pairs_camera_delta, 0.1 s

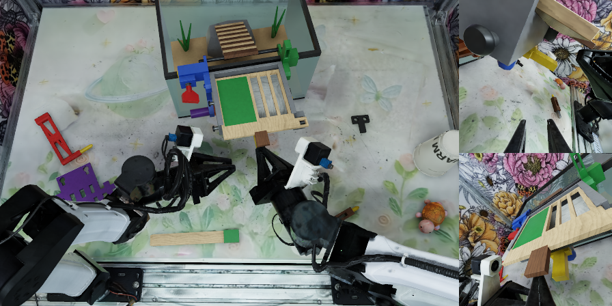R 61 0 682, -42 -80 42, 74 -3 67, 0. L -5 27 751, 94 -27 19, 31 52 -80, 24. Camera 844, -2 -34 -94

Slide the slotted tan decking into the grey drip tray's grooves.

R: position x=+9 y=+14 z=+3 rotation rx=-0.9 ry=+1.2 rz=-0.4 | L: position x=+0 y=+0 z=+0 rotation rx=+0.1 ry=+0.1 rz=+0.0 grip=+1
